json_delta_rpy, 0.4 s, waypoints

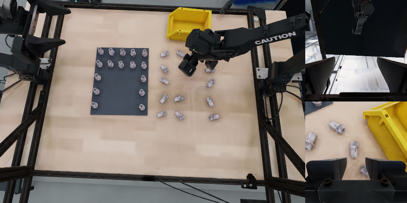R 123 -139 50, 42 36 -84, 82 -55 17, 35. L 0 223 362, 0 -100 -4, 100 0 1, 80. Camera -296 -3 768, 28 0 -96, 4 -100 1

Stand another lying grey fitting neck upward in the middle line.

{"right": {"position": {"x": 7.5, "y": 11.3, "z": -26.7}, "rotation": {"roll": 0.1, "pitch": 0.0, "yaw": -0.1}, "grip": 0.44}, "left": {"position": {"x": 0.0, "y": 0.0, "z": -0.2}}}
